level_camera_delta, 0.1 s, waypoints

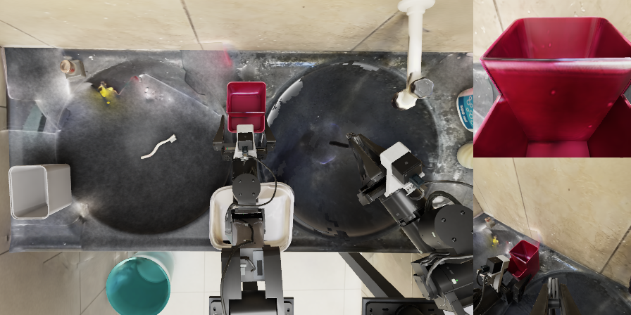R 196 596 -10, -53 31 79, 83 3 55, 12. L 4 831 40, -3 26 96, 100 1 2, 92. Camera 873, -1 100 -6, 100 1 0

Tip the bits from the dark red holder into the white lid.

R474491512502497502495 L507492502504501499501
